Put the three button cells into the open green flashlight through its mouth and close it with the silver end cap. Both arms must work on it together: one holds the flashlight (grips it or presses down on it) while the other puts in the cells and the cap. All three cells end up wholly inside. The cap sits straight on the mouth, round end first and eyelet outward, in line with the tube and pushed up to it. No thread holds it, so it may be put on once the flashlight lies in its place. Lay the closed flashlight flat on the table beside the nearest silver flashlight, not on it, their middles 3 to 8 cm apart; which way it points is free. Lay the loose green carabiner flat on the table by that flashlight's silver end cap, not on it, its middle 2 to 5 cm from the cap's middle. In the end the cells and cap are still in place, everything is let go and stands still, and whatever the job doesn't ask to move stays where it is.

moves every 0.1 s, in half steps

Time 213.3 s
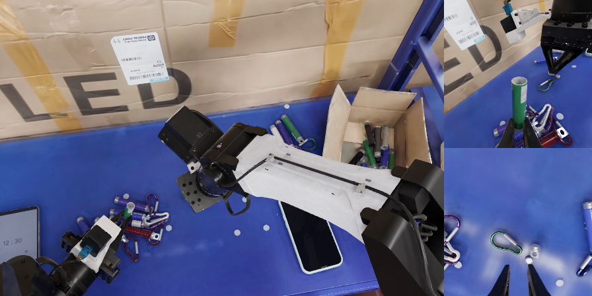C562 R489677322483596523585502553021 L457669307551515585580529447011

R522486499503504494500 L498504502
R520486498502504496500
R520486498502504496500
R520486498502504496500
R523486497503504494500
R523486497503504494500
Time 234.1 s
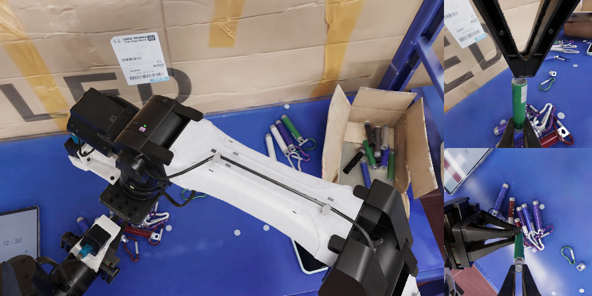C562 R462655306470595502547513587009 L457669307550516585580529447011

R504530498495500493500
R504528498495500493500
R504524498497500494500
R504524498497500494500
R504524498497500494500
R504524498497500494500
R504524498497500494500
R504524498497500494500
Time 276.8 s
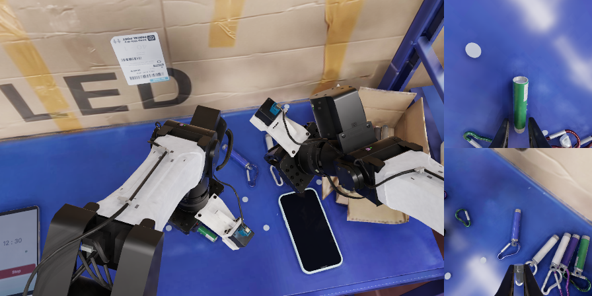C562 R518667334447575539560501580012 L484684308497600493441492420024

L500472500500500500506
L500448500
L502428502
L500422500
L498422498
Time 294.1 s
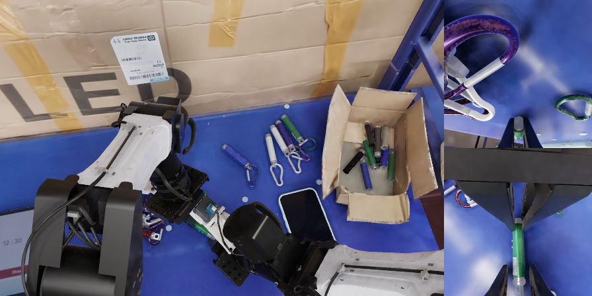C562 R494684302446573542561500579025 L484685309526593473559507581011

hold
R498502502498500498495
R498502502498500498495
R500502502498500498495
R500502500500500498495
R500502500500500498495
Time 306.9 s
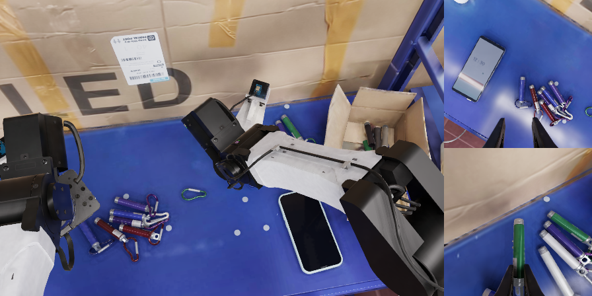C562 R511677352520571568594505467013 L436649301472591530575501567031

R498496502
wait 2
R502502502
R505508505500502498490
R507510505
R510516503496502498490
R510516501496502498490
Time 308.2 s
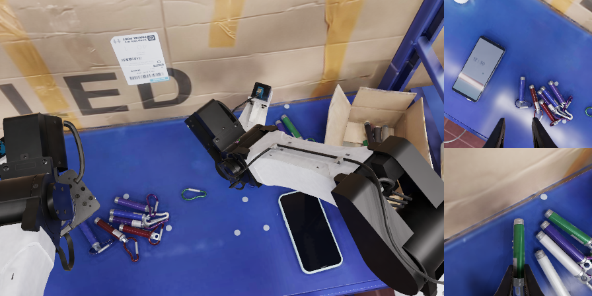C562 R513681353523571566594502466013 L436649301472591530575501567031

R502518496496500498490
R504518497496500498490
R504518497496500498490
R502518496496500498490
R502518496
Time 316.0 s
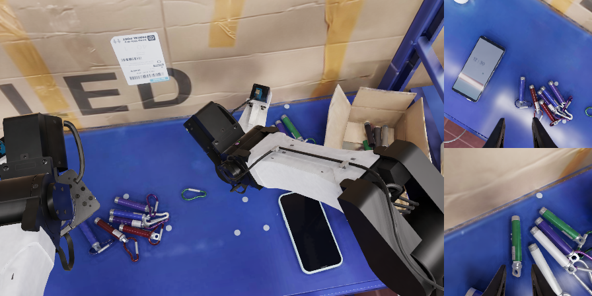C562 R514679350523572565595497470029 L436649301472591530575501567032

R463428491513454508500
R456436497513450510500
R447434502517446512500
R441428507518444514500
R439426507518444514500
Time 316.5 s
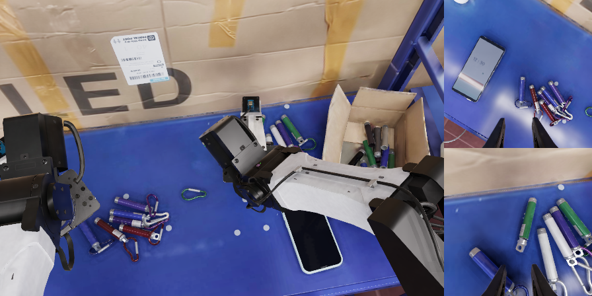C562 R511680343504576565600494501029 L436649301472591530575501567032

R437422507520442515500
R437424505520442517500
R439424503518442516500
R441424505518444516500
R443422505518444516500
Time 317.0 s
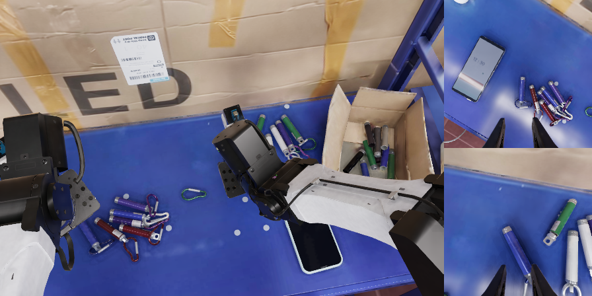C562 R505680339481577560593495535029 L436649301472591530575501567032

R443424501518444516500
R444424499518442516500
R444424499518442516500
R444424497518442514500
R446424496518442514500
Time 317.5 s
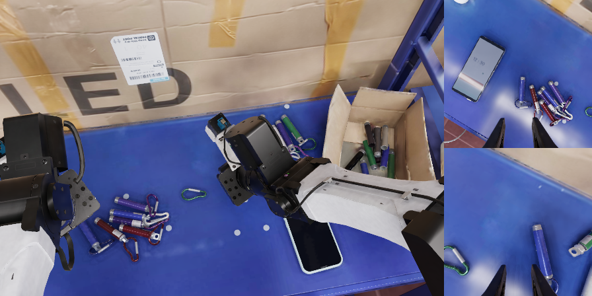C562 R500680334463579549577497564029 L436649301472591530575501567032

R446424494518440516500
R446426494518440516500
R449426492516442514500
R447424492516440514500
R444424493516440514500
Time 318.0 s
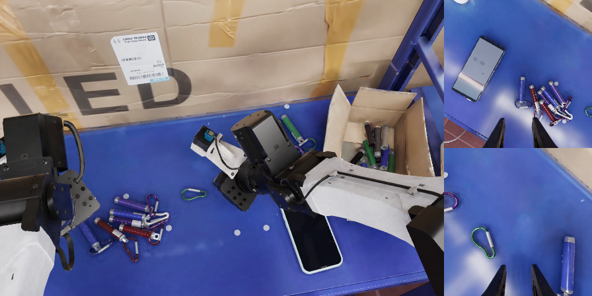C562 R495679329448579532550498586029 L436649301472591530575501567032

R446430494514440514500
R449442490513440512500
R453452486509440509500
R458458483509440509500
R462460483509440509500
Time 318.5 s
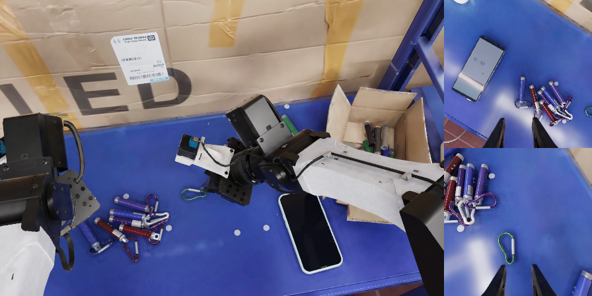C562 R489676326439579512518498598029 L436649301472591530575501567032

R464462484507440509500
R469470490507456511500
R475476493507472511500
R478478495507484511500
R478476501509490511500
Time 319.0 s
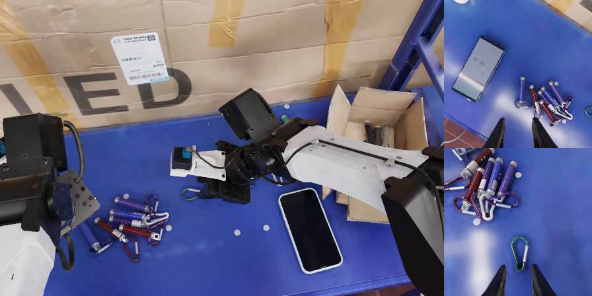C562 R487678323439579499497499600029 L436649301472591530575501567032

R479480506507494513500
R481484508507496513500
R481486510507496513500
R481482510508496513500
R480474512508496513500
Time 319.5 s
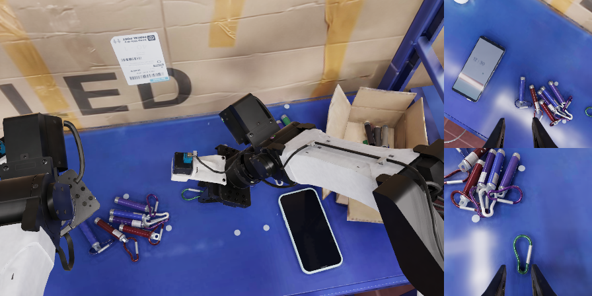C562 R487681322439579498496500600029 L436649301472591530575501567032

R478468512508496513500
R478466514508498513500
R478466514508498513500
R480466514508498513500
R480468514507498513500
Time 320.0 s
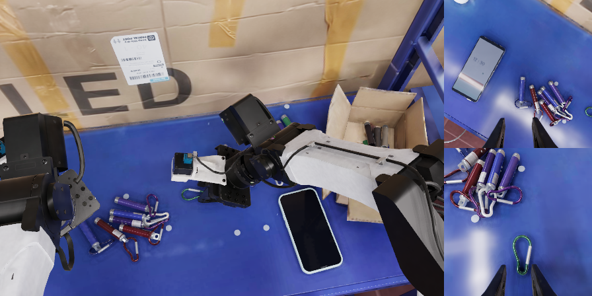C562 R487681322438579498496499600029 L436649301472591530575501567032

R480468512507498511500
R480468512507498511500
R480466512507498511500
R480466512507498513500
R480466512507498513500
R480466512507498511500
R480466512507498511500
R480466512507498511500
R482466512507498511500
R482466512507498511500
R482466512507498511500
R482466512507498511500
R482468512507498511500
R482468514507498511500
R486472514507500509500
R488474513507500507500
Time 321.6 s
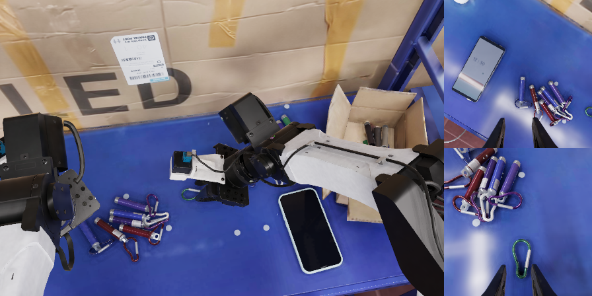C562 R486680322436577498495499600029 L436649301472591530575501567032

R491476511507500507500
R491478509505500505500
R491478509505500505500
R491478509505500505500
R493478509505500505500
R493478509505500505500
R493478509505500505500
R493478509505500505500
R493478509505500505500
R493478509505500505500
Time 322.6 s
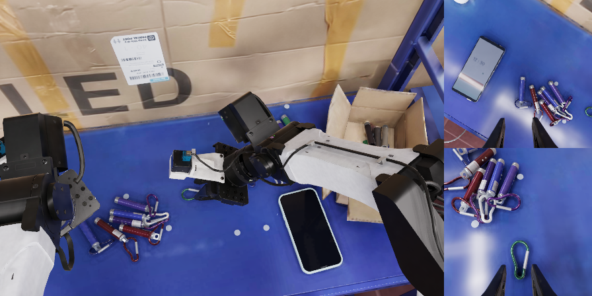C562 R485680323436577499495498600029 L436649301472591530575501567032

R493480507503500504500
R496484503
R496488502
R498490500
R498490502
R500490502
R500490502
R500496500
R500502500500500500500
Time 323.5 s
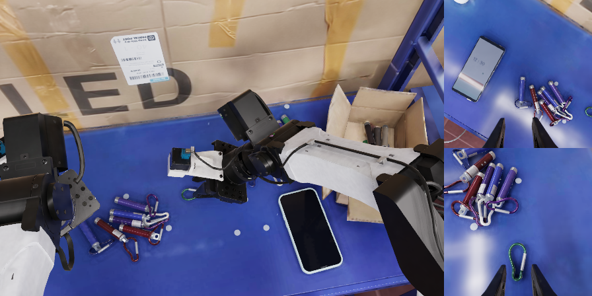C562 R484679324435576499495497600029 L436649301472591530575501567032

R500504500
R502510498498500498500
R504516497496500498500
R504518497
R504524497495500495500
R505530495495500495500
R505530495495500495500
R505536493493500495500
R505540491491500493500
R507544491491500493500
R507546491491500493500
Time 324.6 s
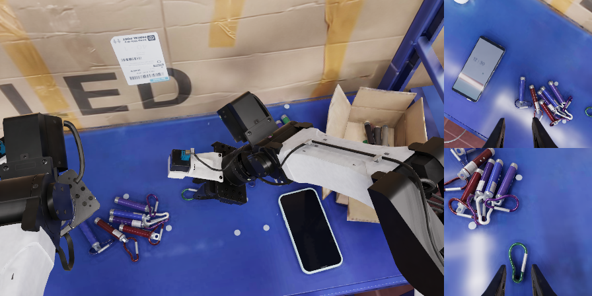C562 R484681323436577498495498600029 L436649301472591530575501567032

R509544491491500493500
R507542489491500493500
R507542489491500493500
R507544489491500493500
R509544489491500493500
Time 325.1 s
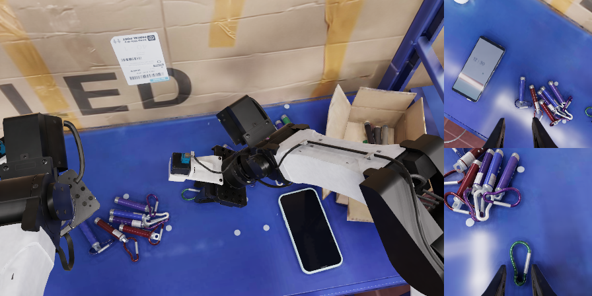C562 R485684323437578496495501600029 L436649301472591530575501567032

R509546489489500493500
R509538489491500493500
R509538489491500493500
R509538489493502491500
R511538489493502491500
R511538489493502491500
R513538492493502491500
R513538490493502491500
R513538492493502491500
R513538490493502491500
R513538490493502491500
R511538489493502491500
R513538492493502491500
R513538492493502491500
R513538492491502491500
R513538490491502491500
R511538489493502491500
R511538489493502491500
R511538489493502491500
R513538492493502491500
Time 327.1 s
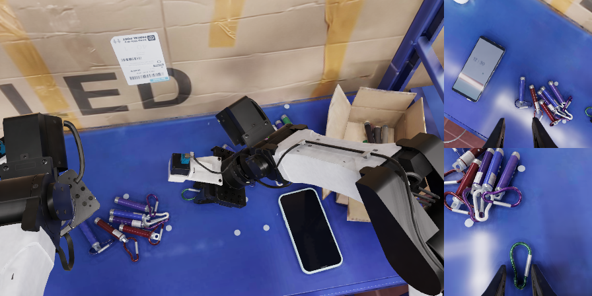C562 R484685323437577496495501600029 L436649301472591530575501567032

R513538492493502491500
R500500500500500500500
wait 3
R502506498
R504512497496500498500
R504510497496500498481
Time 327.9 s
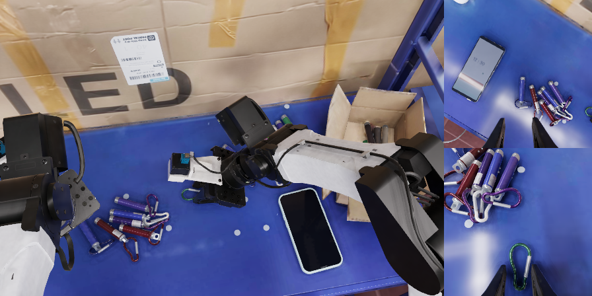C562 R484685323436577496494501600025 L436649301472591530575501567032

R504510497496500498481
R503510494496500498490
R503510494496500498494
R502510496496500498494
R502510496496500498494
R502510496496500498504
R502510496
R502510496
R502510496
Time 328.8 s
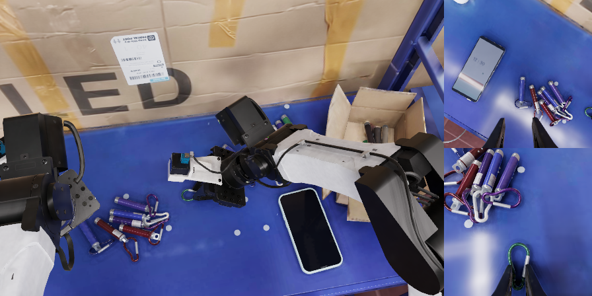C562 R484685323436577495494501600016 L436649301472591530575501567032

R503510494
R505510495
R505510495
R505510495
R505510495
R505510495
R505510495
R505510495
R505510495
R505510495
R505510495
R505510495
R505510495
R504510497
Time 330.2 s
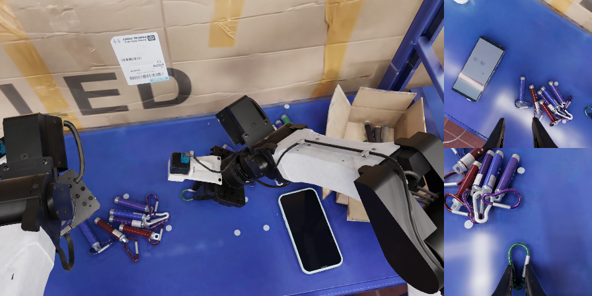C562 R484685323436576495494502600016 L436649301472591530575501567032

R504508497
R504508497
R506508497
R504508497
R506508497
R506508497
R506508497
R504492497
R504476498
R504448502
R503420506502500500500
